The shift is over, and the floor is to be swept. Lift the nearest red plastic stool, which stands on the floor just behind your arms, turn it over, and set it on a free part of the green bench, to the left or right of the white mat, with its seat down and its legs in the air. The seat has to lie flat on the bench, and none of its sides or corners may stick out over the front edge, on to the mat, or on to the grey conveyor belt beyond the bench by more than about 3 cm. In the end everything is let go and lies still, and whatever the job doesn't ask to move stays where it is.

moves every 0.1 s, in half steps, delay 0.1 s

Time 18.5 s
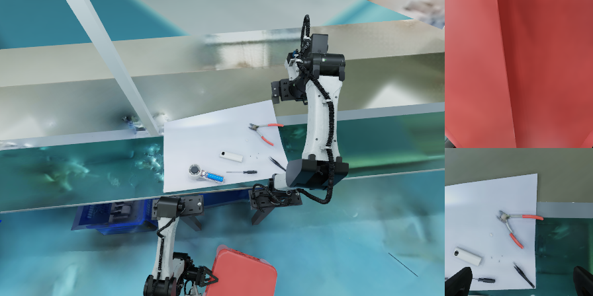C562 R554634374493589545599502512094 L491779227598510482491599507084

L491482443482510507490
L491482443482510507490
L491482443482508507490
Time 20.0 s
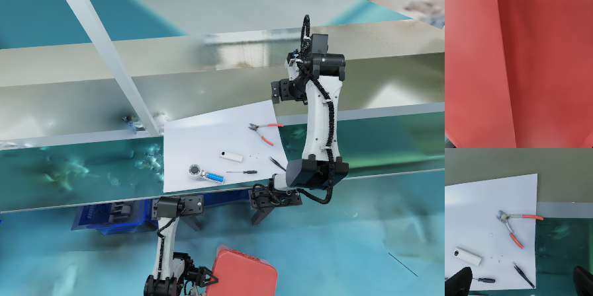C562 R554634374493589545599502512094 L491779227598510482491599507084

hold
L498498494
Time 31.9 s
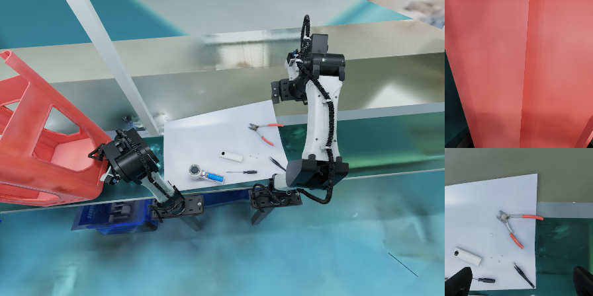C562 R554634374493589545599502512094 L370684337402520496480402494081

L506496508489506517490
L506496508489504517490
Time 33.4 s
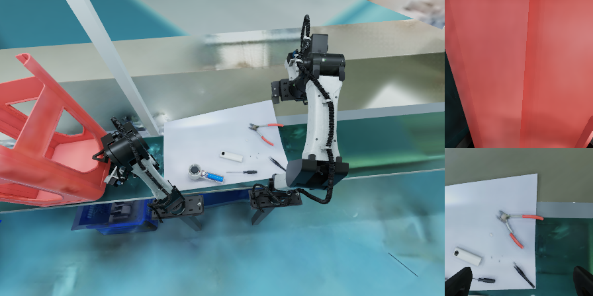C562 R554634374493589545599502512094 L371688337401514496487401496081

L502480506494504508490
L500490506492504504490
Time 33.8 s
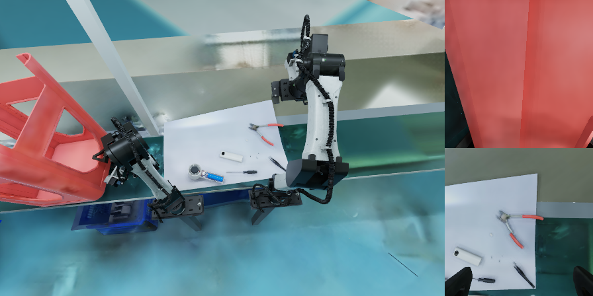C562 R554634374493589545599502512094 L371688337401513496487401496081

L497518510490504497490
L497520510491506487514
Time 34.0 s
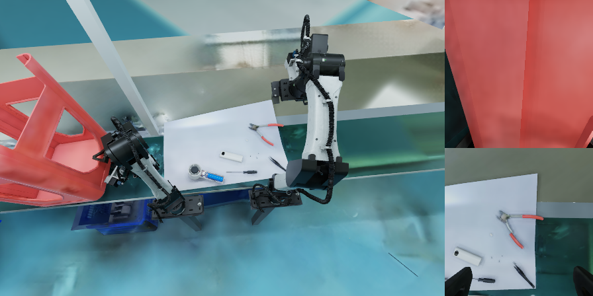C562 R554634374493589545599502512094 L371689337401513495487401496081

L495522510489506479514
L497526512490508469512
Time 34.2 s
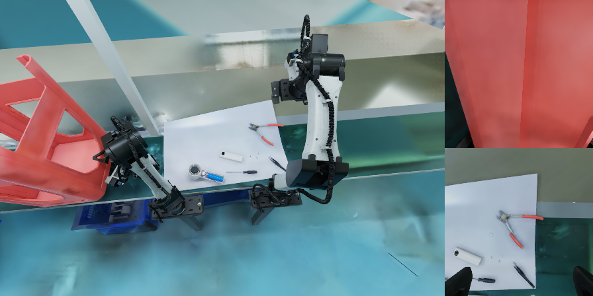C562 R554634374493589545599502512094 L371691337401516495484401499087

L495504516506504470500
L501502518510506469500
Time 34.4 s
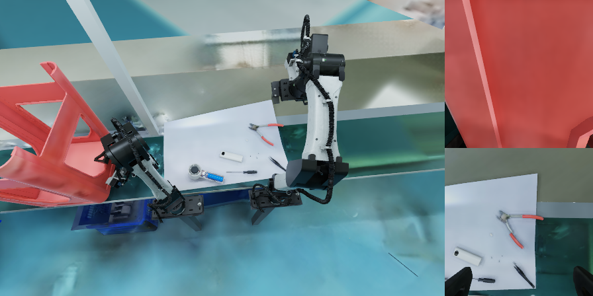C562 R554634374493589545599502512094 L372695336403525494475403504093

L507500520512504469500
L513498523514510471500
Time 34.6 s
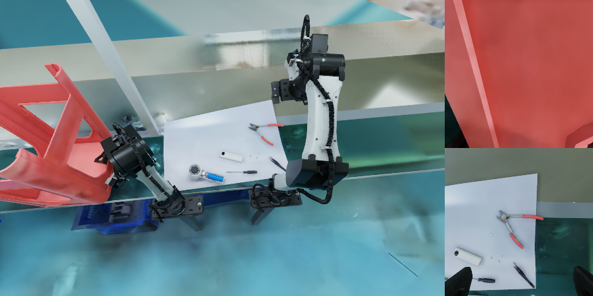C562 R554634374493589545599502512094 L372696335406533493467406505093

L519498525514514471500
L535494526513520477500
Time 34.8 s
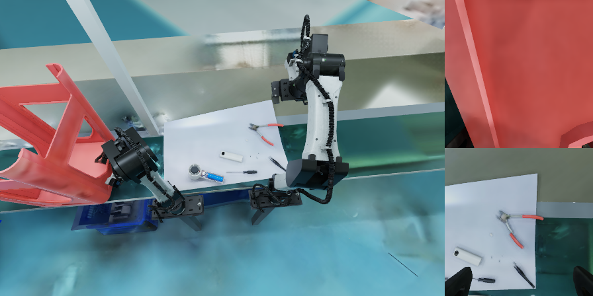C562 R554634374493589545599502512094 L373696335408539494460408504093

L548488529511524483500
L568466530510528493500
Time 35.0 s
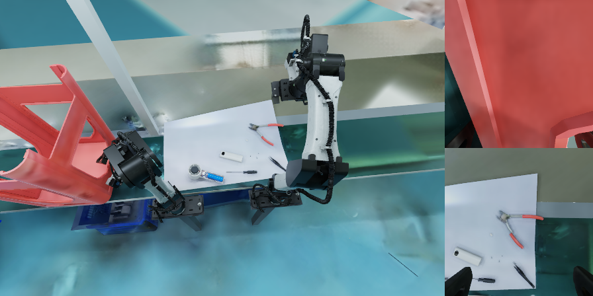C562 R554634374493589545599502512094 L376696335411545496455411505093

L587452527512532501500
L591428523512530509500
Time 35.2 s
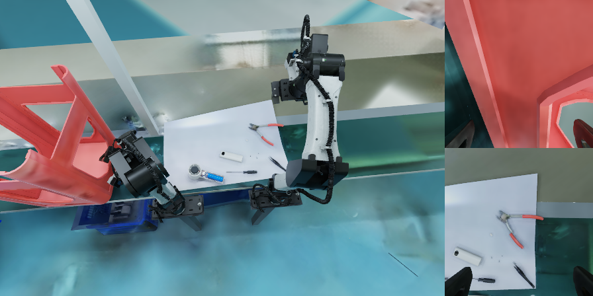C562 R554634374493589545599502512094 L381693337411545503455411507093

L587412515509526515500
L574392506507514520500
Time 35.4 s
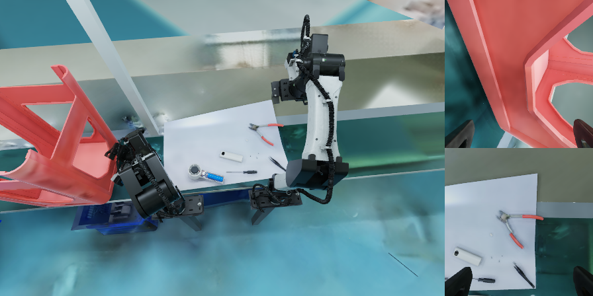C562 R554634374493589545599502512094 L388686339410542513459409508093

L562386494505504524500
L537422488501498516500
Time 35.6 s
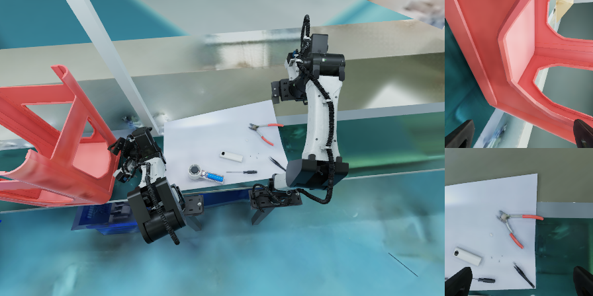C562 R554634374493589545599502512094 L395678341409536519465407508093

L515446491503494510500
L500470494504494504500
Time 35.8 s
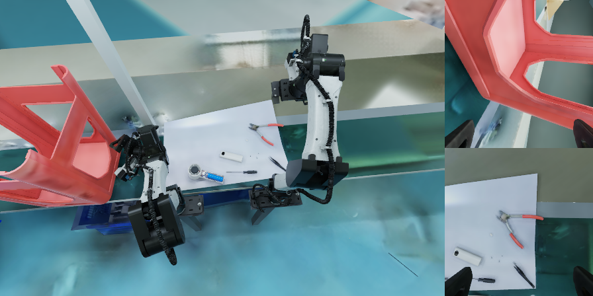C562 R554634374493589545599502512094 L398673340407532519469405510093

L500476502508496502500
L500472508512500503500
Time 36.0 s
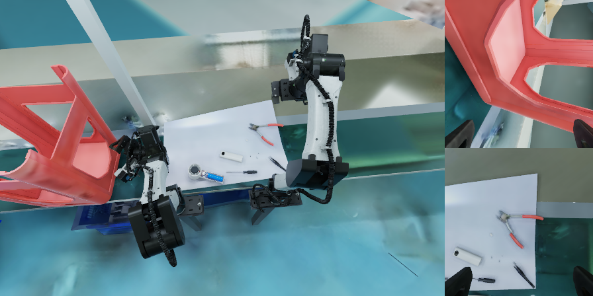C562 R554634374493589545599502512094 L398673338407532516470405512093

L499472512514500503500
L499472512514502501500
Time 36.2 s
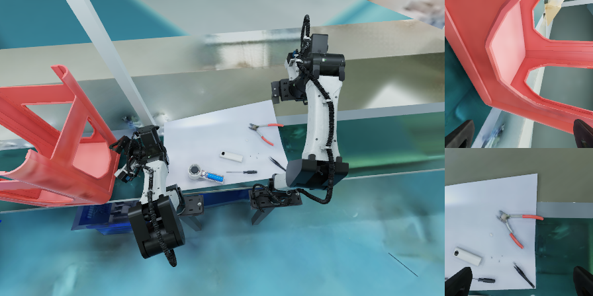C562 R554634374493589545599502512094 L398673338406532515470405512093

L499472512514502501500
L499472514514502501500
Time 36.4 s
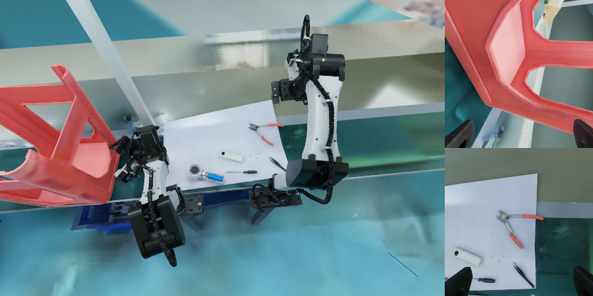C562 R554634374493589545599502512094 L398673338406532515470405512093

L501470516514502503500
L501470516516502503500
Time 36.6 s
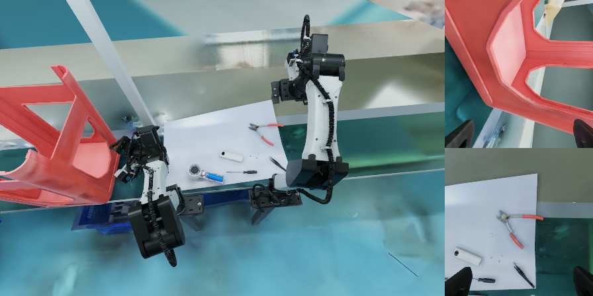C562 R554634374493589545599502512094 L398673338406532515470406513093

L499470516516502503500
L499470516516502501500
L499470516516502501500
L499470516516502501500
L501470516516502501500
L501470516516502503500
L501476514514502503500
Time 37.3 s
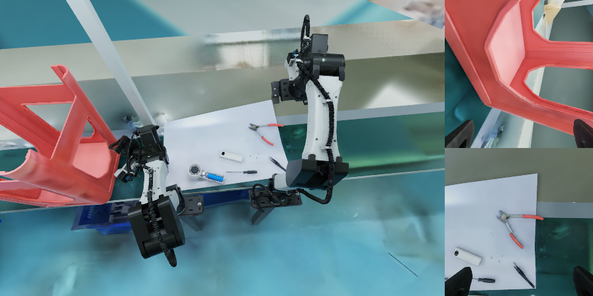C562 R554634374493589545599502512094 L398672338406532515470405511093

L501480512512502501500
L501480512512502501500
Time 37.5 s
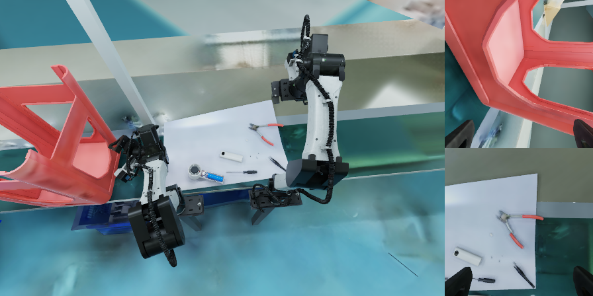C562 R554634374493589545599502512094 L398672338406532515470405511093

L501480512512502501500
L501480512510502503500
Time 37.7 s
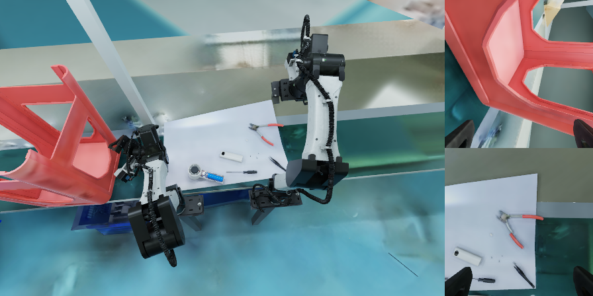C562 R554634374493589545599502512094 L398672338406531515470405510093

L501480510510504503500
L501484510508504500500
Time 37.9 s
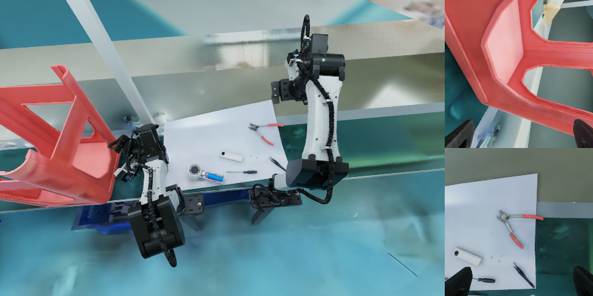C562 R554634374493589545599502512094 L398672338406531515470405510093

done
